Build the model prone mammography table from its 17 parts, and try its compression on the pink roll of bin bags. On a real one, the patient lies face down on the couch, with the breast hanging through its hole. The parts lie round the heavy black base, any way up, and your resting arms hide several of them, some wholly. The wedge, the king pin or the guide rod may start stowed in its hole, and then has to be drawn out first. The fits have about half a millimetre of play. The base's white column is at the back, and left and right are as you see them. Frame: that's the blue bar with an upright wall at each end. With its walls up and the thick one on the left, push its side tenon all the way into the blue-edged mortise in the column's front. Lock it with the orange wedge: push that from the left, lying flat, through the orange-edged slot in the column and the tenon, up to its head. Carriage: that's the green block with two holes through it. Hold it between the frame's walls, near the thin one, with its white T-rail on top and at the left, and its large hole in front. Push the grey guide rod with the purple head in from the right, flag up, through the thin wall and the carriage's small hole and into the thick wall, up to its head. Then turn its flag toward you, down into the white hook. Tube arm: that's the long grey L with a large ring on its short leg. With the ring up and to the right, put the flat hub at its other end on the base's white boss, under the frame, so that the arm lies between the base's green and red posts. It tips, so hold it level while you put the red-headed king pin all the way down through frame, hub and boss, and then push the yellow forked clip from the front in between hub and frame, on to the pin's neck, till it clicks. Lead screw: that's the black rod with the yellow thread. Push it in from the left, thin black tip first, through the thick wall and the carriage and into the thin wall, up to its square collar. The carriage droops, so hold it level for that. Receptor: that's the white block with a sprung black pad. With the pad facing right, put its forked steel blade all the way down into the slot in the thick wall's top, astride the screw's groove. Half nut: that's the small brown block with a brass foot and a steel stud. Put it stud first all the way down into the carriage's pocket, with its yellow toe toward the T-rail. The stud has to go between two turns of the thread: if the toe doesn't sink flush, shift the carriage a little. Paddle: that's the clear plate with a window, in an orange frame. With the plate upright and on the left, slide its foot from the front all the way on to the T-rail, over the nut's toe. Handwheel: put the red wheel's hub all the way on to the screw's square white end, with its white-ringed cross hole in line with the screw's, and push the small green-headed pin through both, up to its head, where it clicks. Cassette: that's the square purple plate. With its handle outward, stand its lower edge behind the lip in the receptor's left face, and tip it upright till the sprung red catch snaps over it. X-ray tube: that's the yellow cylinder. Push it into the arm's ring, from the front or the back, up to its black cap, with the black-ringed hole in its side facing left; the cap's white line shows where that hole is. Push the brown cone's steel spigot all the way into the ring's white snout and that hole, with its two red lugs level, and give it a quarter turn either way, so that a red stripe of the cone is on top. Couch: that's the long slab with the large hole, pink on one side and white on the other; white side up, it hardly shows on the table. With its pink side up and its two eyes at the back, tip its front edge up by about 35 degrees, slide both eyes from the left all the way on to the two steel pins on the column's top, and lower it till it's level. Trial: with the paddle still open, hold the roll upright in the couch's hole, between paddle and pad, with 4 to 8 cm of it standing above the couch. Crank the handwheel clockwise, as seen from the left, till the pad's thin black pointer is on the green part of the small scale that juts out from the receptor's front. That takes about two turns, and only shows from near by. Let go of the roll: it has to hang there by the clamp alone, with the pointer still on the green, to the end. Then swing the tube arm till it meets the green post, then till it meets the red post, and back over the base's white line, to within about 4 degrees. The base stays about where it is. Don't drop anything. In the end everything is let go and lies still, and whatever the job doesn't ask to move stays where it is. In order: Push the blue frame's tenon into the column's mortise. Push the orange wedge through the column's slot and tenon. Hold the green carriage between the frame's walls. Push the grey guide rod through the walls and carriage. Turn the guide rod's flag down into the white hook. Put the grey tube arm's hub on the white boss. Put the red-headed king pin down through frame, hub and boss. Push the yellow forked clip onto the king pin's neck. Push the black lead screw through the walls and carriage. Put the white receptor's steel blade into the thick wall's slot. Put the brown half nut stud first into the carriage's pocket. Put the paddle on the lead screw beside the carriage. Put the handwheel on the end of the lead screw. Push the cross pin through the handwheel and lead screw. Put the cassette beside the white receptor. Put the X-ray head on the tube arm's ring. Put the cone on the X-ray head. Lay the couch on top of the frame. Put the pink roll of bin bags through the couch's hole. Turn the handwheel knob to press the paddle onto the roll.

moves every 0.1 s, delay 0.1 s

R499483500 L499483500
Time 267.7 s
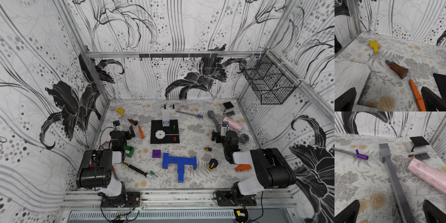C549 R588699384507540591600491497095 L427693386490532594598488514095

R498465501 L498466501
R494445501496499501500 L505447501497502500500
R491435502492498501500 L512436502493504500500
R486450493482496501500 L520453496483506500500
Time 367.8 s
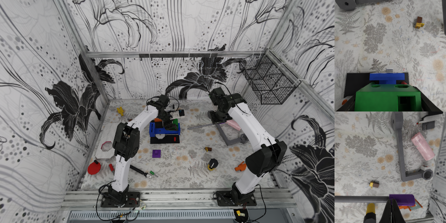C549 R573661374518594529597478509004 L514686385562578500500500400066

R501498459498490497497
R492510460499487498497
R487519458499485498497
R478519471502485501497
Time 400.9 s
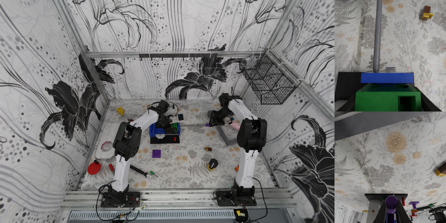C549 R572696392462593498502499400016 L513697385562579502502501400066

R494498500
R495498500
R497498500
R498498500
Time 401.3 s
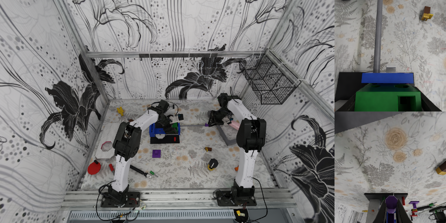C549 R570696391462593498502498400016 L513697385562578502502502400066

R497499500
R497499500
R498499500
hold
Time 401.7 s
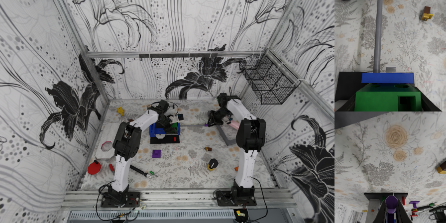C549 R569696392462593498502499400016 L513697385562578502502502400066

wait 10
R498500500501500500490 L500501500499501500490
R495501500502500500490
R493500500
R492498500
R491497501502500498490
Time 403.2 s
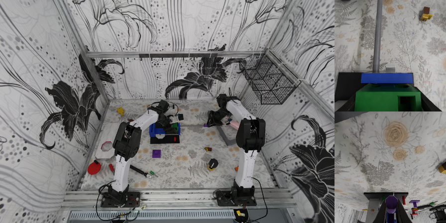C549 R568697391461592498501498400016 L513696385562578502502501400066

R490496501502500498490
R483496500502500498490
R476496500502500498490 L501502501
R468496500502500498490 L502502502
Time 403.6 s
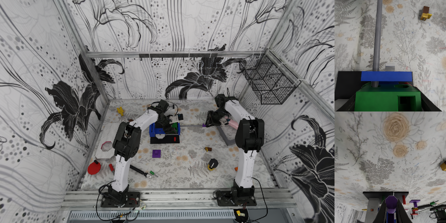C549 R565697391461592498502498400016 L513696385562579502502501400066

R465497500 L504501501
R467497500 L504502501
R468496500 L504501501
R462496500 L505501501
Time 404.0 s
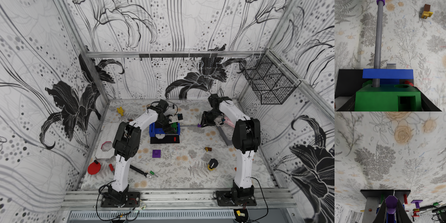C549 R558697391463593498501499400016 L512696385561579502502500400066

R454496499 L506501501
R446496499501499503490 L507501501
R438496500501499506490 L508501500
R440497500501498509490 L509501500
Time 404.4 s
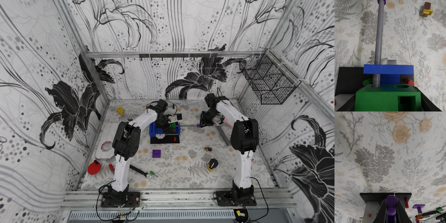C549 R556697391472596499500499400015 L510697385560580501502500400066

R436499499500499512490 L512500500
R432499499499498514490 L514500500
R428499499499498515490 L514500500
R429498500499498517490 L515500500
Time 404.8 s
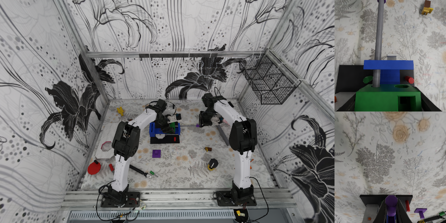C549 R555697391477597500499500400015 L509697385560580501502500400066

R427498499500497518490 L515500500
R428498500500497520490 L516500500
R428498500500497520490 L516500500
R425498500500497521490 L516500500
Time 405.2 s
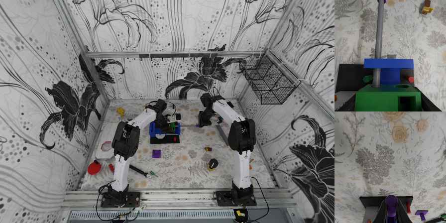C549 R555697391481598500498499400016 L509697385560580501502500400066

R425498500500497521490 L516500500
R425498500500496521490 L516500500
R426498500500496521490 L517500500
R426498500501496521490 L517500500
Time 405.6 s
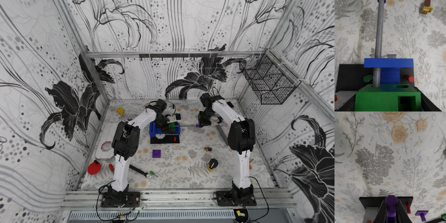C549 R555697390481598499498499400016 L509697385560580501502500400066

R426498500501496522490 L517500500
R426498500501496522490 L517500500
R426498500501496522490 L517500500
R426498500501496522490 L517500500
R426498500501496522490 L517500500
R426498500501496522490 L517500500
R426498500501496522490 L517500500
R426498500501496522490 L517500500
R426498500501496522490 L517500500
R500500500500500500490 L500500500500500500490
hold
R497500500
R495500500
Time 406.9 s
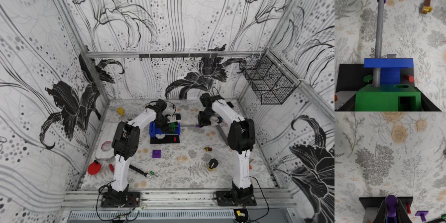C549 R555697390482598499498499400016 L509697386560580501501500400066

R491501502499498502490 L509501499
R487501504497497503490 L515501499500499499490
R486502504497496504490 L517501499
R482502502498497504490 L514502499
R478501498500499503490 L512501499
R474500499500499503490 L511501499
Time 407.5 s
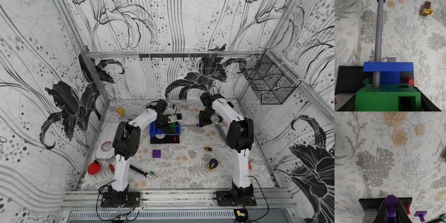C549 R556696391483599497499497400016 L510697386560580501502499400066

R472499500498498502490 L511501499
R470500501499497503490 L511501499
R467502501500497505490 L511501499
R465503500501498507490 L511501499
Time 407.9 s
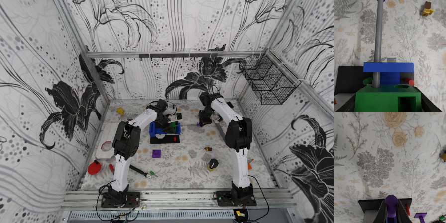C549 R556696391486599496500496400016 L510697386560580501503499400066

R463503499500499507490 L511501499
R463503498500499507490 L510501499
R463503498500499508490 L510501499
R463503499500499508490 L511501499
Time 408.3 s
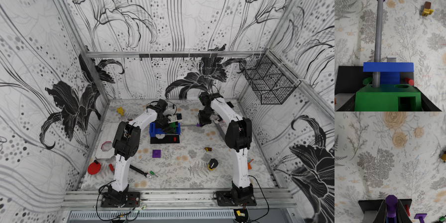C549 R556696391487599496500496400016 L510697386560580501503499400066

R463503499500499508490 L511501499
R463503499500499508490 L511501499
R463503499500499508490 L511501499
R463503499500499508490 L511501499
R463503499500499508490 L511501499
R463503499500499508490 L511501499
R463503499500499509490 L511501499
R463502499500499509490 L511501500
R463503499500499509490 L510501499
R463503499500499509490 L511501499
R500500500500500500490 L500500500500500500490
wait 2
R497500501
R491502502500499503490 L505500500
R487503503500498505490 L509501500501500500490
R483504503500497507490 L512501500
R483504503499497507490 L511501500
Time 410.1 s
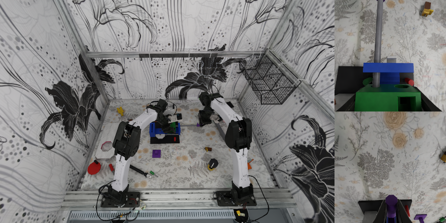C549 R556696391488599496501496400016 L510697386560580501502499400066

R480503501500498506490 L510501500
R477502499501499505490 L509501500
R474501500500498504490 L508501500
R472500501499497503490 L508501500
R471501501499498504490 L508501500
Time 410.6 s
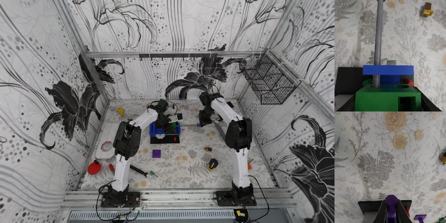C549 R557696392488599496501496400016 L511697386560580501503499400066

R469503500500498506490 L508501500
R469504500501498507490 L508501500
R469504500501498507490 L508501500
R469504500501498507490 L508500500
R469504500501498507490 L508501500
R469504500501498507490 L508500500
R469504500501498507490 L508500500
R469504500501498507490 L508501500
R469504500501498508490 L508501500
R469504500501498508490 L508500500
R469503500501498508490 L508500500
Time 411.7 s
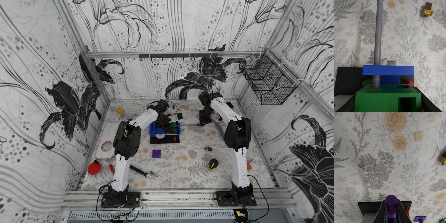C549 R557696392490599495501495400015 L511697385560580501503499400066

R469503500501498508490 L507501500
R469502500501498508490 L507501500
R469502500501499508490 L507500500
R500500500500500500490 L500500500500500500490
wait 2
R497500501
R497500501 L496501500
